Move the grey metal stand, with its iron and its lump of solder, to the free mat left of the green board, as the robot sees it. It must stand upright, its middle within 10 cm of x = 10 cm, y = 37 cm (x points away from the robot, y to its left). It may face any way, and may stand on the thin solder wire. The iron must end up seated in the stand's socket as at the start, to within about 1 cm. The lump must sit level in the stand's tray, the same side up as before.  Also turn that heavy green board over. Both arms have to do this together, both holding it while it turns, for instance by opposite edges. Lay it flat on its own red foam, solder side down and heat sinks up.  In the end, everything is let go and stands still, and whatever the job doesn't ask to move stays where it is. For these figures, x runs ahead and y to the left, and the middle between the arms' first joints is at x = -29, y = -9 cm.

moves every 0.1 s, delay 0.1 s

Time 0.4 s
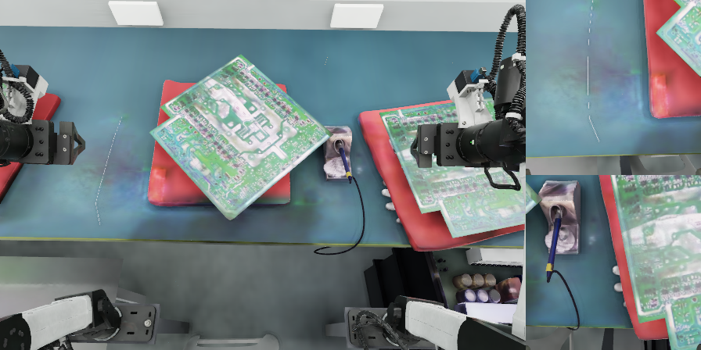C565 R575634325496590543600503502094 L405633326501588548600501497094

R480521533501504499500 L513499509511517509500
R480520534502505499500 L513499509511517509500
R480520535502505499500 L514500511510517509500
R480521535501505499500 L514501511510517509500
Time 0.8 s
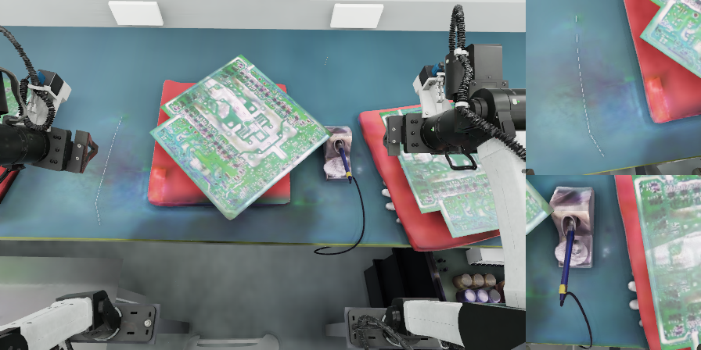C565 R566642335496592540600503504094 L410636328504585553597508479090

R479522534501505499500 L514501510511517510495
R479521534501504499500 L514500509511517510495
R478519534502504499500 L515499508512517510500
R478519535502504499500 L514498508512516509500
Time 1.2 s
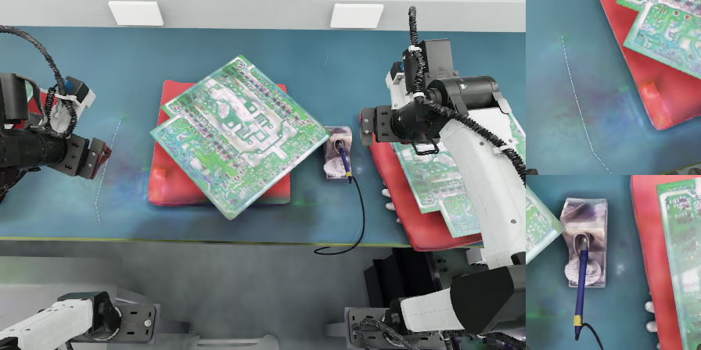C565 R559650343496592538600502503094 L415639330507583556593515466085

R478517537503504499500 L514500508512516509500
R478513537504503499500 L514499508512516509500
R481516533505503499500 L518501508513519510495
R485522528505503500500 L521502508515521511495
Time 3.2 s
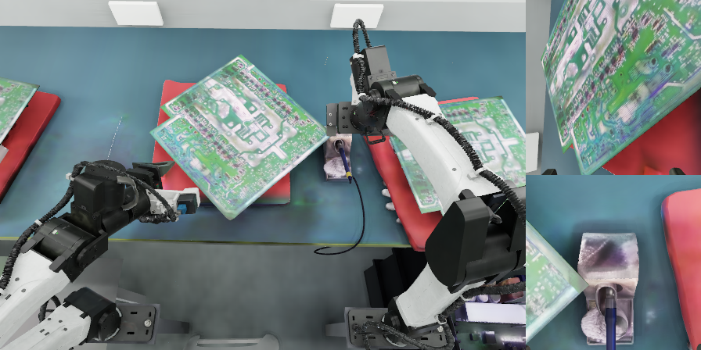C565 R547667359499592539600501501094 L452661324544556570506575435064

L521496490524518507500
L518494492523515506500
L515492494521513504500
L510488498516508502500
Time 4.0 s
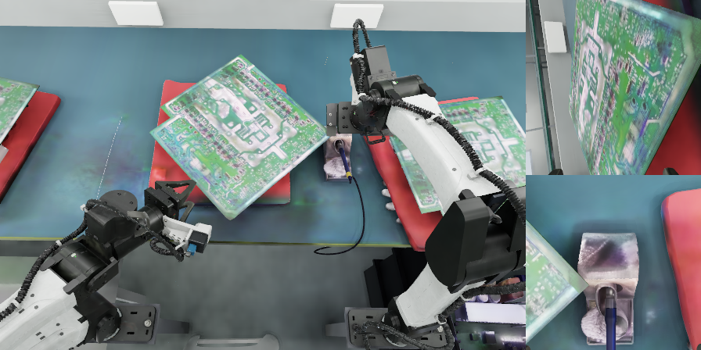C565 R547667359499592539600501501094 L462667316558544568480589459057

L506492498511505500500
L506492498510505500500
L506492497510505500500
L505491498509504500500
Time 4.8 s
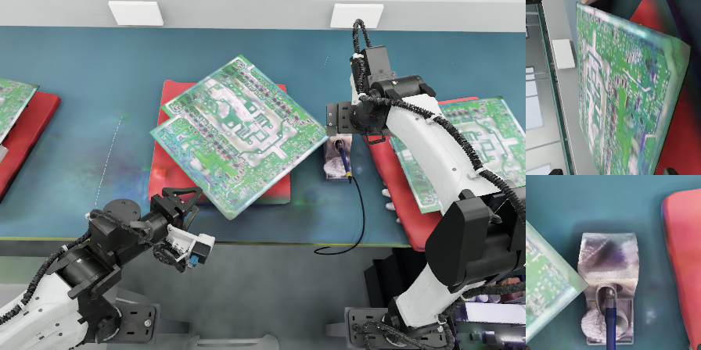C565 R547667359499592539600501501094 L464668314562541567474591467057

L501491501505500498500
L500493501504500498500
L500495501
L500498501
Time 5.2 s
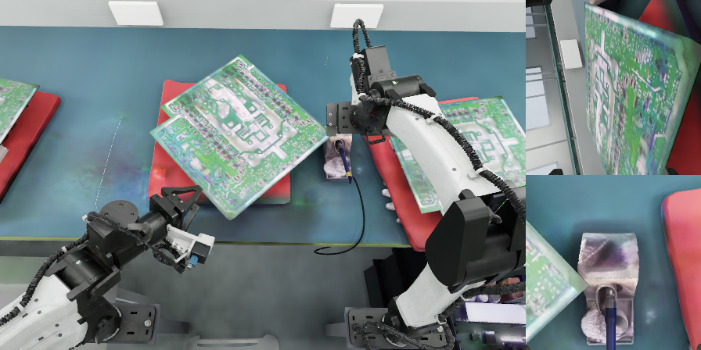C565 R547667359499592539600501501094 L465666314563538568476593471057

hold
hold
hold
hold
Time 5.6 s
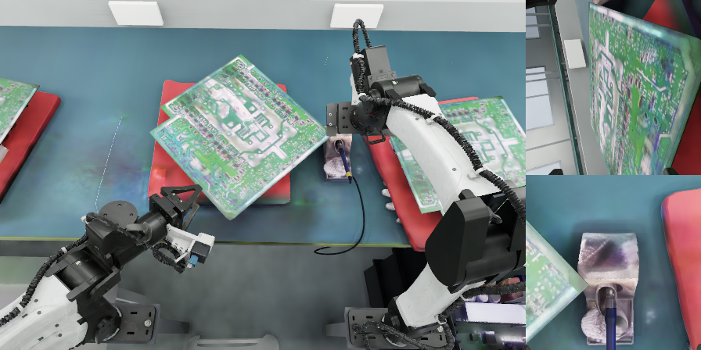C565 R547667359499592539600501501094 L465665314563536568476593472057

L499506500
L500510500
L500523499
L501531500
L501534500
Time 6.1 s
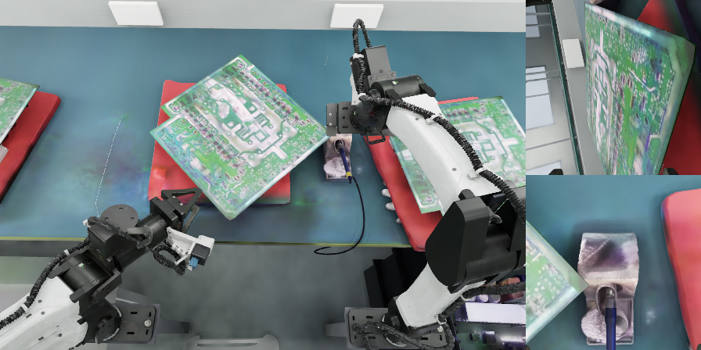C565 R547667359499592539600501501094 L464670314563536568477593472057

L503531501
L504515503503500498500
L505504504505500496500
L506495506506500495500
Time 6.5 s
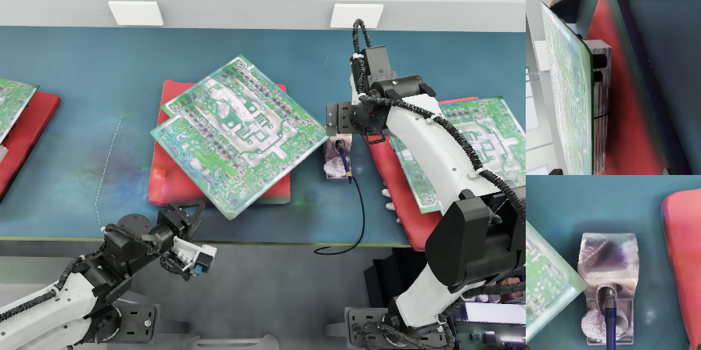C565 R547667359499592539600501501094 L463684312561542567473591468057

L504499504504500497500
L506498505503501497500
L507497506504501496500
L512497511505502495500
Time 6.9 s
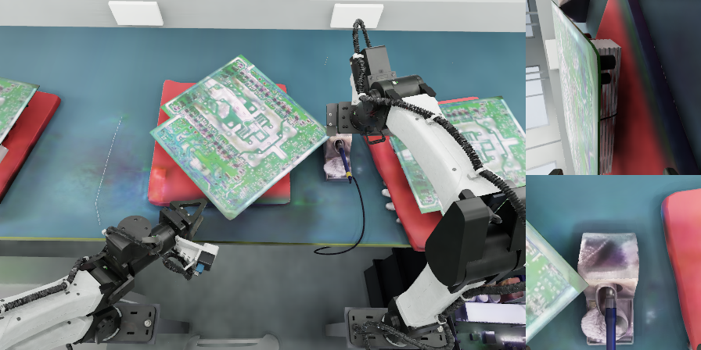C565 R547667359499592539600501501094 L464684314562538568475592471057

L515496514507503493500
L514493513507503493500
L515485513509504492500
L517480512510505491500
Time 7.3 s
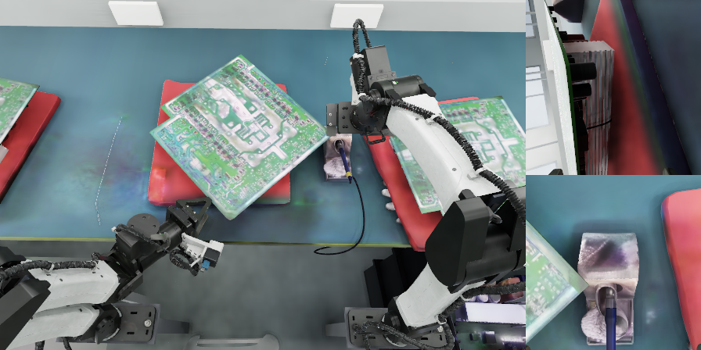C565 R547667359499592539600501501094 L467687317563536569476593473057

L516484511508505492500
L515487510506504493500
L515485511507504493500
L515486512507504493500
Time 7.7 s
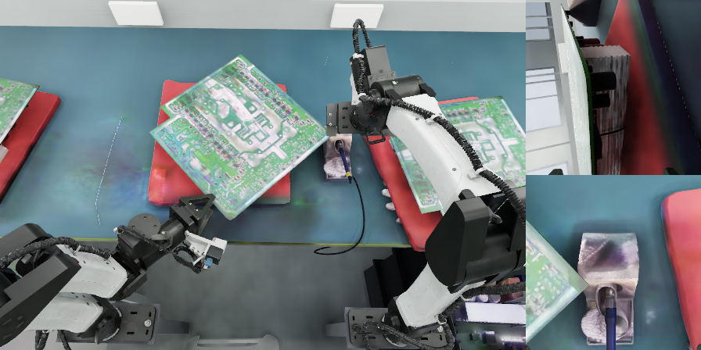C565 R547667359499592539600501501094 L469686318566530570480596478057

L513489510505504494500
L512489509505504494500
L512489509505504494500
L510492508503503496460
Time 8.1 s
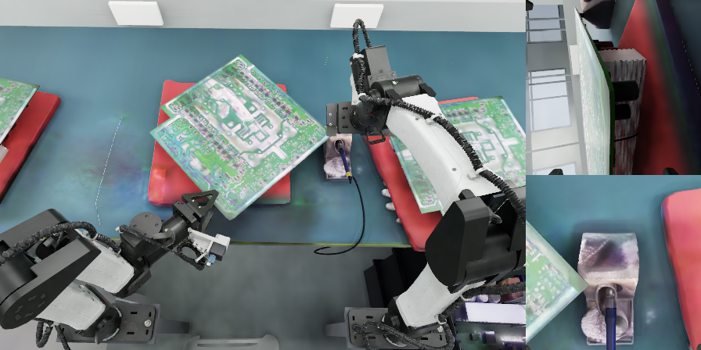C565 R547667359499592539600501501094 L471685320567525570483597482057

L508493506502503497460
L507493505502503497475
L506495504501503498494
L506495504501503498500
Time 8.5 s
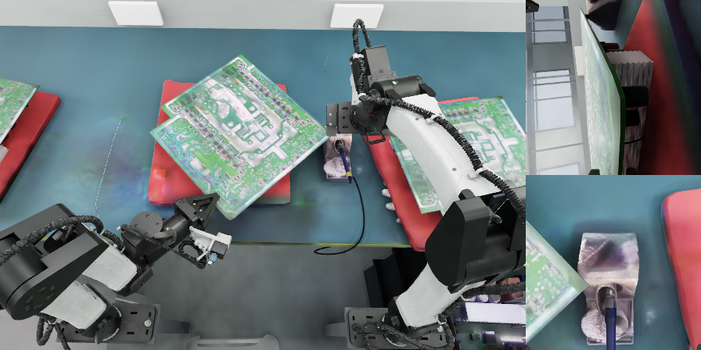C565 R547667359499592539600501501094 L472684321568522570485597484015

L506496504500503498500
L506497504
L505497504
L504497503501501499487
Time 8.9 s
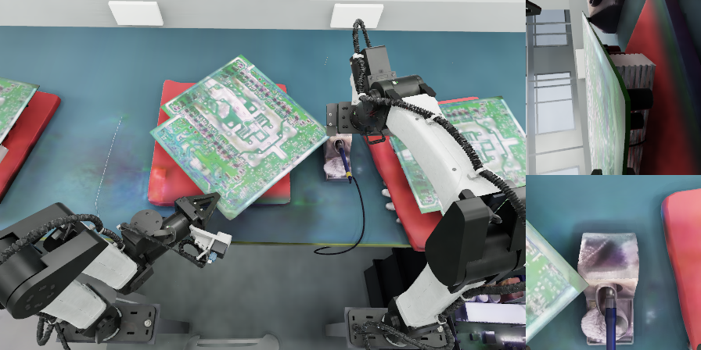C565 R547667359499592539600501501094 L473684321570522568485598484013

L502496501501500499487
L502494502501500498493
L502495501500499497493
L502496501499499497493
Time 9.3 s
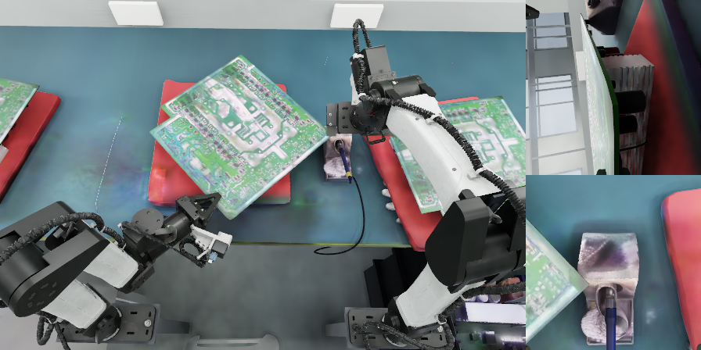C565 R547667359499592539600501501094 L473684322570522568483597485007

L502496501499499497493
L501496502499499497493
L501496502499499497493
L501496502499499497493
L501496502499499497493
L501496502499499497493
L501496502500499497493
L501496501499499497493
L501496502500499497493
L501496502500499497493
L501496502500499497493
L501496502500499497493
L500496502500499497493
L500494502499499496493
L500492502499499494493
L501484502499498489493
L501477503498498485494
L489476505499501484494
L478476507500505485494
L467479509501508487494
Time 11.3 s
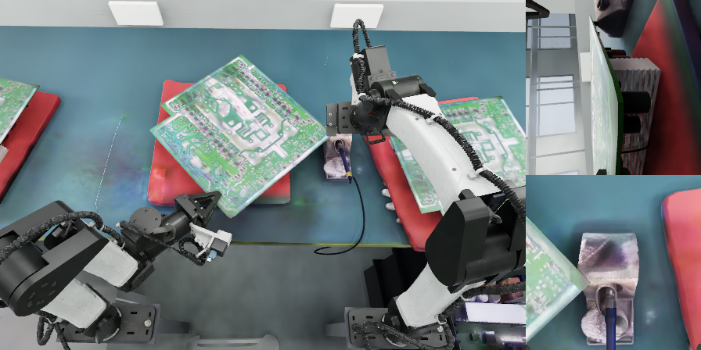C565 R547667359499592539600501501094 L473682322573519566489598484007

L462484508502509491494
L461488508504509493494
L462491508505509495495
L464494509505510497495
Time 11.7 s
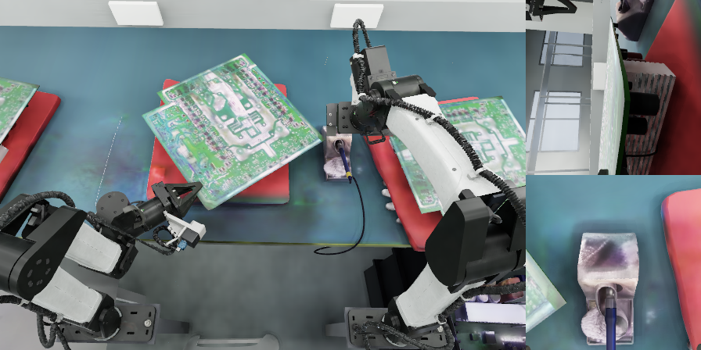C565 R547667359499592539600501501094 L463678326580512559497599485006

L465493510506510498495
L466494511506510499495
L467498510504511500496
L469501511503511501497
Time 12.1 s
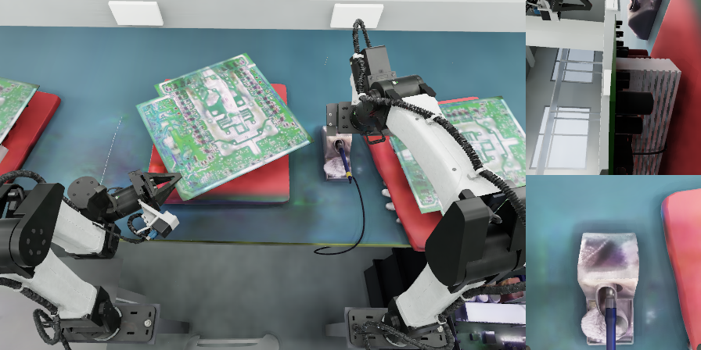C565 R547667359499592539600501501094 L451676330586506550500599489004

L469502512502511501497
L478511508504508502497
L487520503507505502497
L498525497507502502497
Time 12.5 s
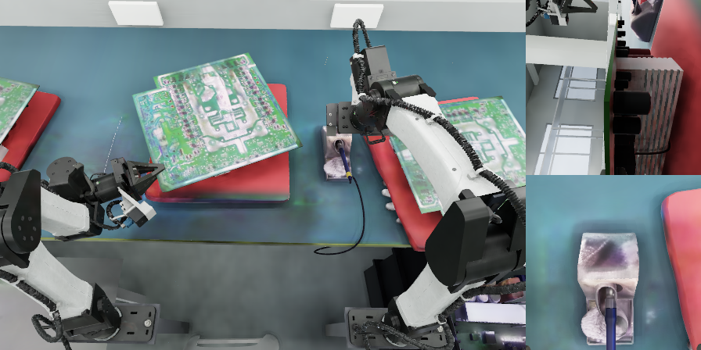C565 R547667359499592539600501501094 L441676335592503540500600491003

L503522496507500502497
L504513498503499502497
L504506498
L504504498500498501517
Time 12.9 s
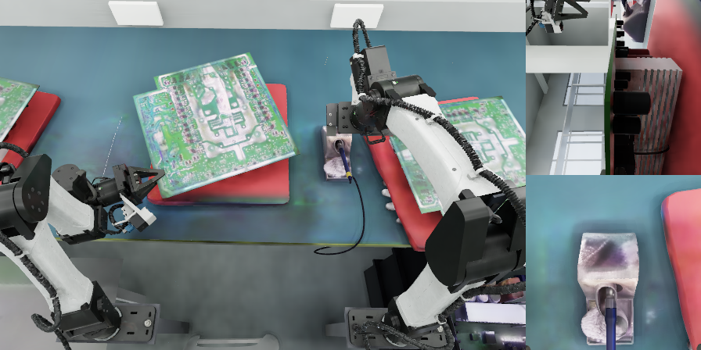C565 R547667359499592539600501501094 L440681335592502538499600498003

L504504499500498501517
L504504498500498501513
L504506498
L503506497
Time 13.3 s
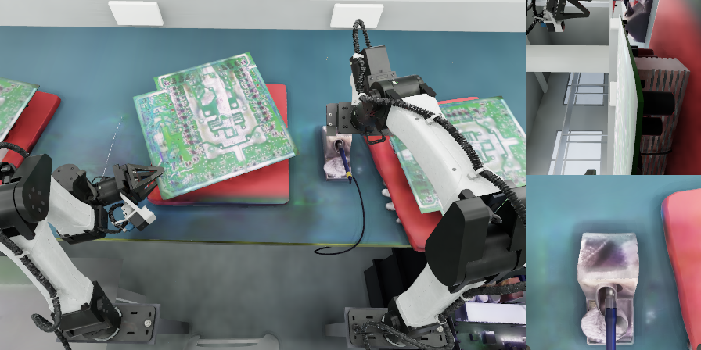C565 R547667359499592539600501501094 L440681335592501538500600497020

L502506497
L502506495500499501536
L501505495500500501536
L500506495498500500518
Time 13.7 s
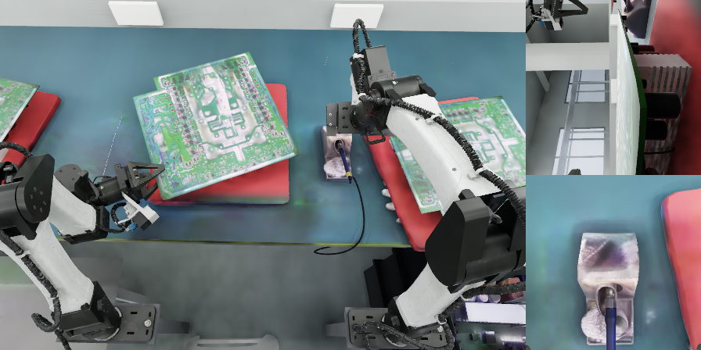C565 R547667359499592539600501501094 L441681336592502540498600500046

L499505496497501500500
L499505497496501499500
L499504497496500499500
L496503496496499499500
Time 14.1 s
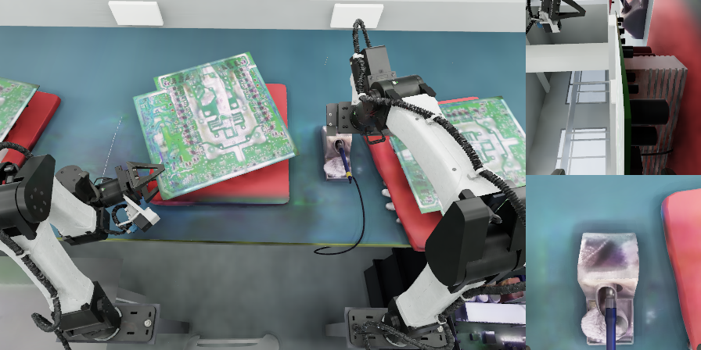C565 R547667359499592539600501501094 L441681335592502540497600501055

L492502495497497499500
L482499493498493500500
L473496491499489502500
L470494490500488502500
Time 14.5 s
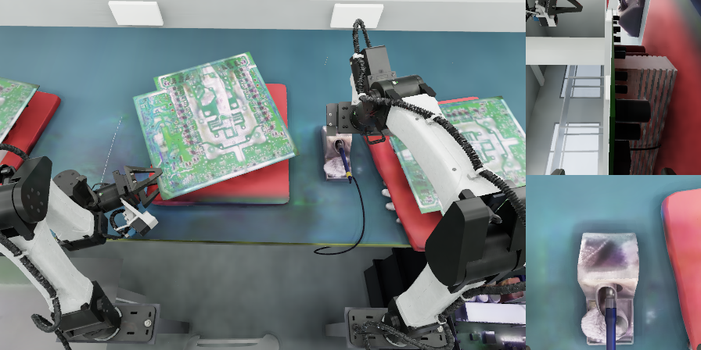C565 R547667359499592539600501501094 L438683333590503544498600496055

L471494490500489503500
L482494492498493501500
L491491494498497500500
L498480496
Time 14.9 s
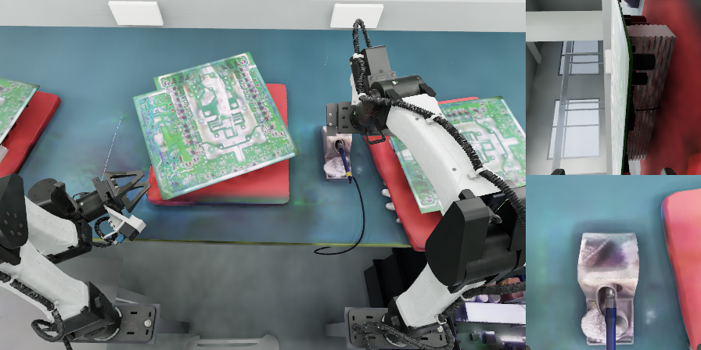C565 R547667359499592539600501501094 L430680330583505555495600497055

L498472498
L498462498
L498459500497500498500
L497468501496500498500
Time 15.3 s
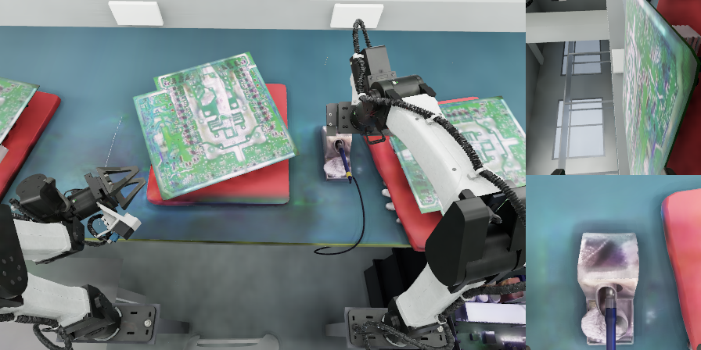C565 R547667359499592539600501501094 L430670329583505555494600500055

L497477502495500497500
L497490502494500497500
L497495502495500497500
L497494503
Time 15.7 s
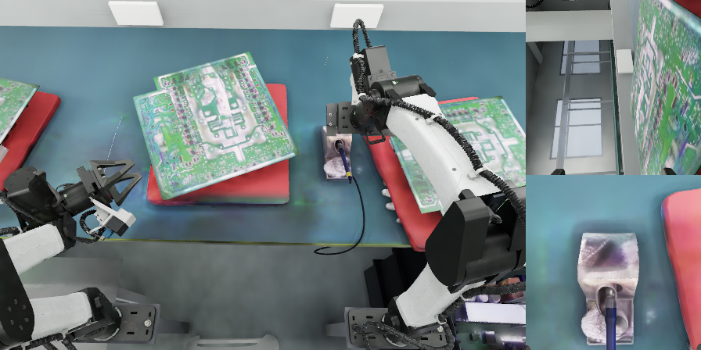C565 R547667359499592539600501501094 L430664329583506555495600496055

L496492504
L496491504
L496491504
L497492503
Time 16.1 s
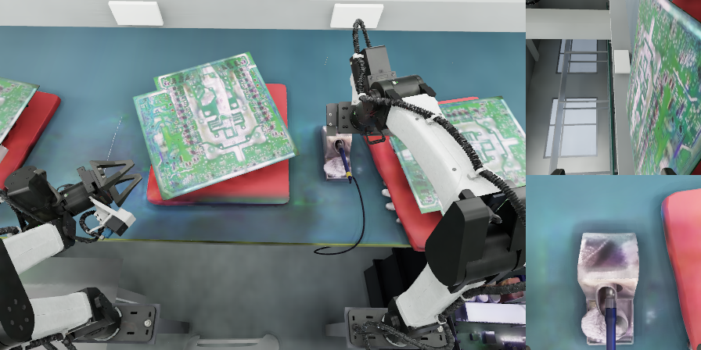C565 R547667359499592539600501501094 L430664329583506555496600494055

L499494501
L500497500
L500498499
hold
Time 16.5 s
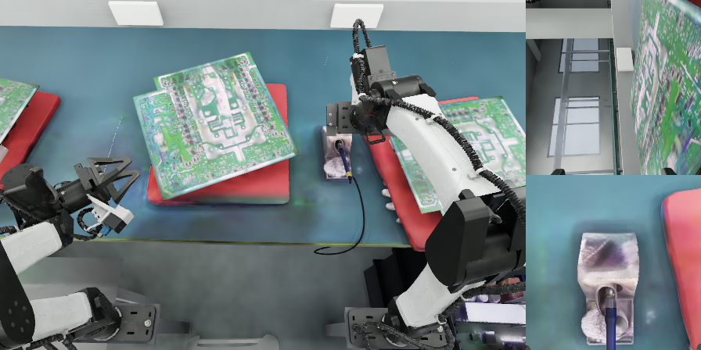C565 R547667359499592539600501501094 L429663330583506556496600496055

hold
L501499499
hold
hold
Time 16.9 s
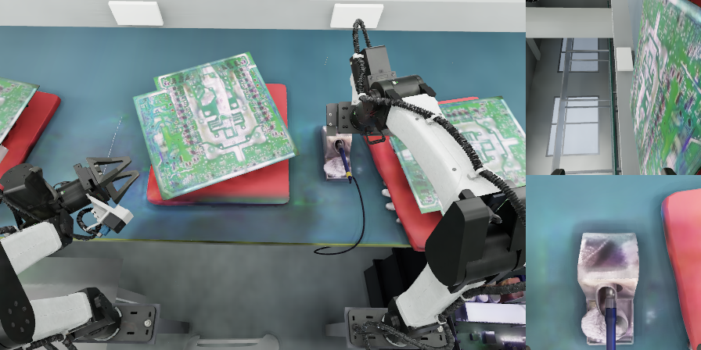C565 R547667359499592539600501501094 L429663330583506556496600495055

R500506500 L500499501499500500500
R499511501 L499498503497499499500
R499525504 L497497509492496498500
R498538508 L496497513488494496500
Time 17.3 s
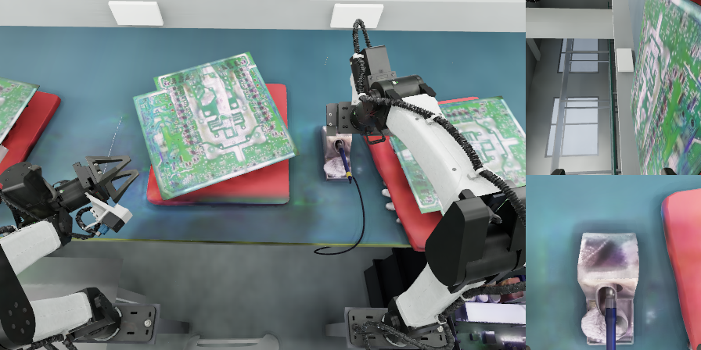C565 R547668359499592539600501501094 L429662330583506555497600494055

R497551510 L494497518482491494506
R497556513 L491499522477488493506
R497541512 L494503517481490494500
R497538513 L495504517480489494500
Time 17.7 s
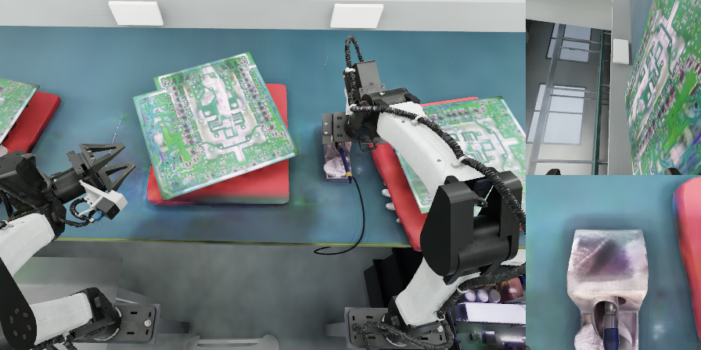C565 R547680360499593536600500501094 L427658335580509559503598481060

R496538515503501501500 L495505518477488493500
R497544513 L493500521475487493505
R498548510 L492498522475486493505
R498539507 L492501518473485493505
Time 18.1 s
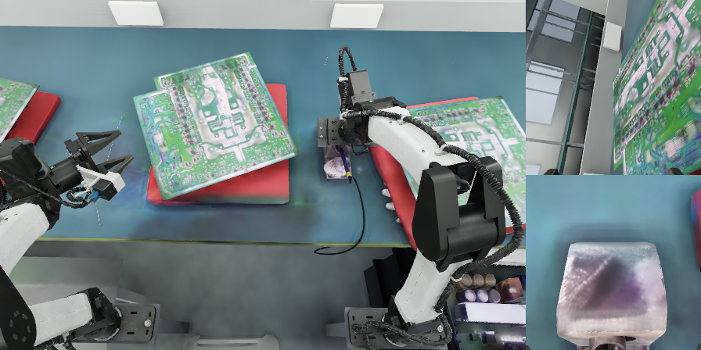C565 R546690364499593537600501501094 L425656341576515564512592463063

R498529507 L493503515472485492500
R499519505 L493503513472484492505
R499515502 L494502511473484493500
R500514499 L494502509473484493500
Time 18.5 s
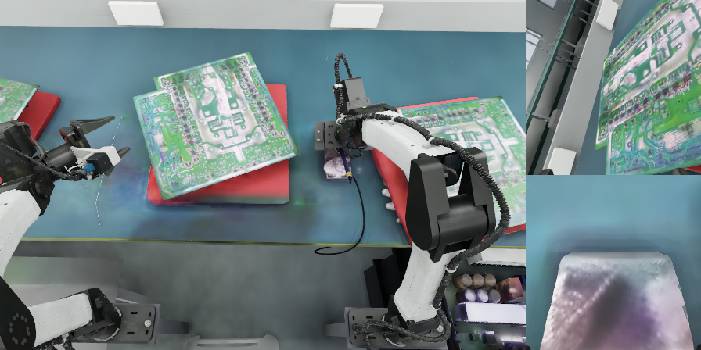C565 R546696366499592539600501501094 L423653346569525568525580445069

R501515497 L494500507473483494500
R501515496499501500460 L494500504473483494505
R501515496499501500460 L494500502474483495505
R501509496499501500460 L494500499474482495506
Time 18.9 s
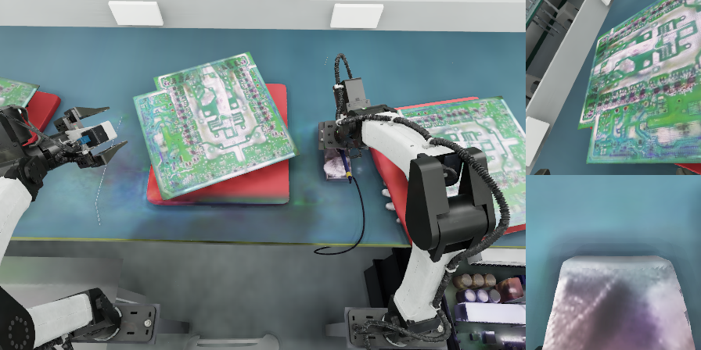C565 R546696367499592540600501501070 L421650349562537569539563432073

R500504497499501500460 L494500496474482495500
R500494497499501500460 L495499493474482496500
R500485497499501500460 L495498490475481497500
R499481497 L495497487475481497505
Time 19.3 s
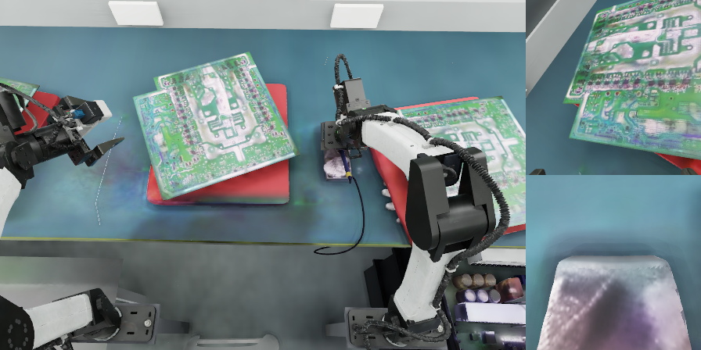C565 R546696367499592540600500500065 L419647349554549568553543427077

R499478497 L494497484475481498506
R499477498 L493496482476480498506
R499477498 L494497479476480499500
R499478499 L494497475476480500505
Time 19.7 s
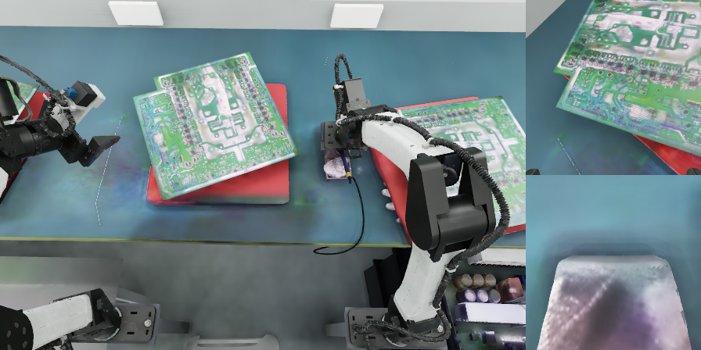C565 R546696367499592539600501500065 L418644346546560565566527429084

R499477499 L493495473477479501500
R499477499 L492495472478480502505
R499479500 L493496472480482502500
R499480503503499500490 L493498475483484503500
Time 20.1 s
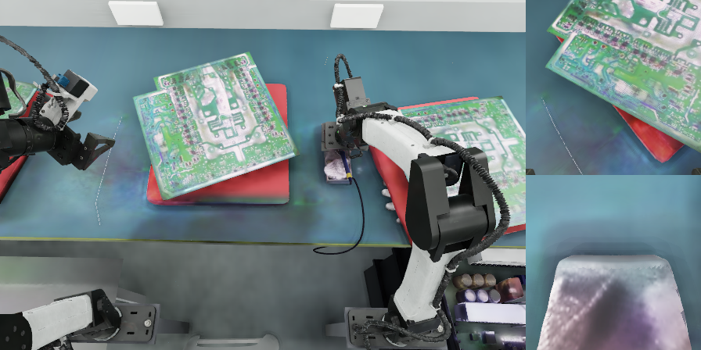C565 R546696365500594535600500500065 L416639338535574558580510440090

R498481506505499501490 L495502482488489503500
R498482508506499501490 L495503485490491503500
R498482509506499501490 L495501488492493504500
R497483509506499501490 L496498490493493504500
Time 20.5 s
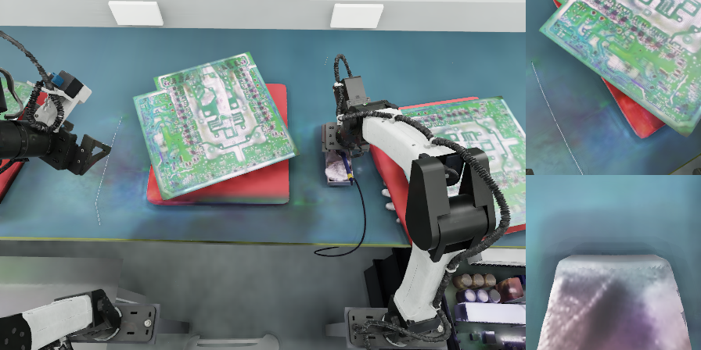C565 R546695363500594533600500499065 L416639333529580552586502449091

R497485510506499501490 L496497491494494504500
R498489508505500501490 L496499492494495504500
R499495506504500500490 L496500493494495504500
R499500504 L496500494494495504500
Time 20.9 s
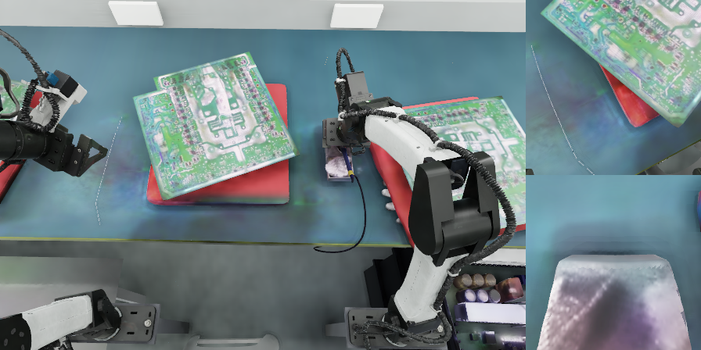C565 R546691365499593537600501500065 L415637330526583549589499455091

R499501504 L496502496495497504500
R500501504 L496504499496498504500
R501502504 L496506501497499504500
R501502503 L497505503498500504500
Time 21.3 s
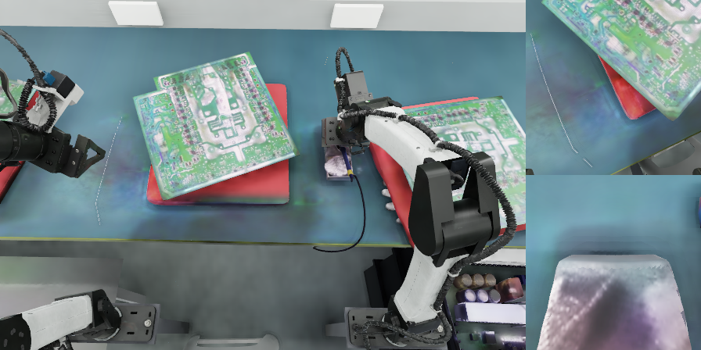C565 R545690365499593538600501500065 L415636328524585547591498458091

R502503501 L497505504499500504500
R502503499 L497505504499501504500
R502504498 L497504504499501503500
R502504498 L497504504
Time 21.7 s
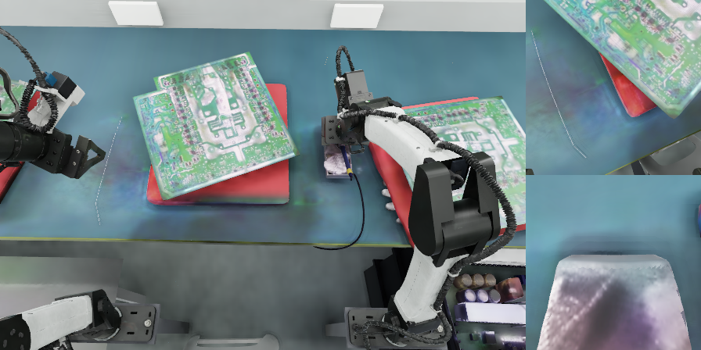C565 R545690366499592539600501500065 L415636327523586546591499458091

R502504498 L498503503
R502504498 L499500502
R501504497
R501504497 L500499502
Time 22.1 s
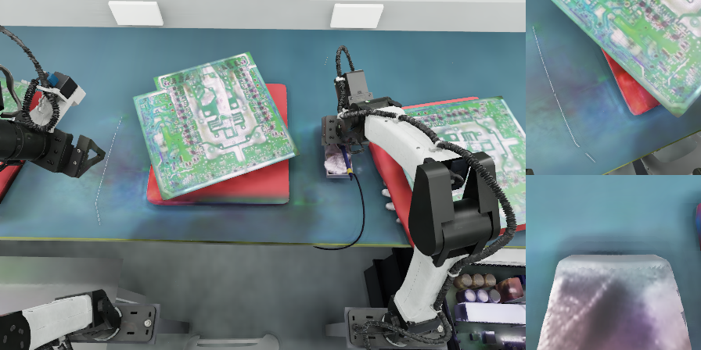C565 R545690366499592540600501500065 L414637328521587545591499459091

R501504498
R501503498
R500502499
R500502499
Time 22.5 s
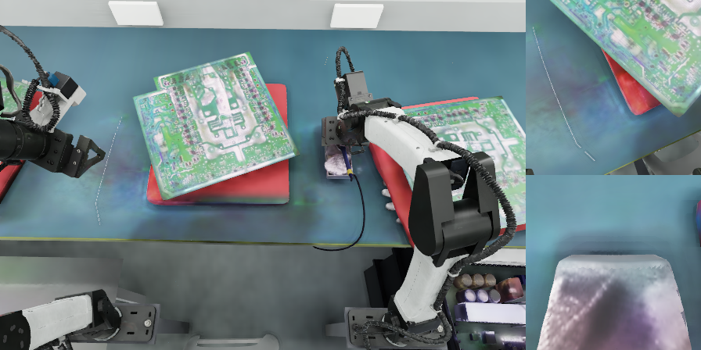C565 R546691366499592539600501500065 L414637328521587545591500458091

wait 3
R500501497499502500490
R500501494499504500490
R499499486499509500490
R497497479499514501490
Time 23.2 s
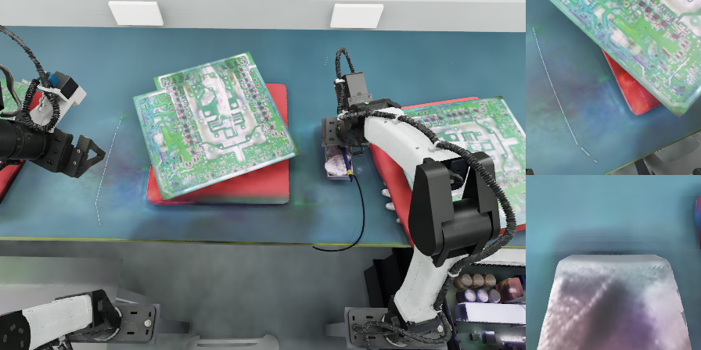C565 R546691365501592538600500498065 L414637328521587545591500458091

R495492471500519501490
R495486468502524501490
R498484465502528501490
R501486463501530500490
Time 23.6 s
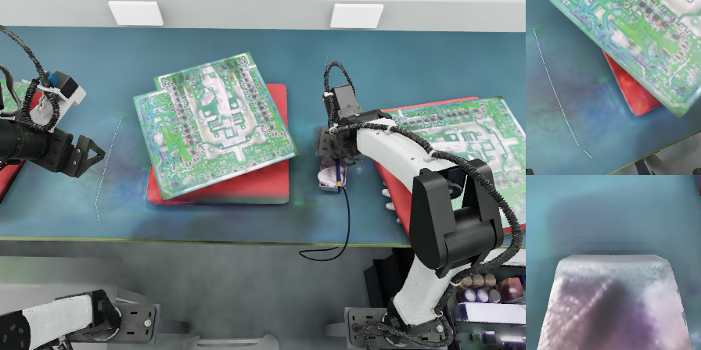C565 R543692357506592538599500484065 L414637328521586546591500458091

R504491459499531500490
R507495456498532499490
R508497454497532498490
R509498453496533497490
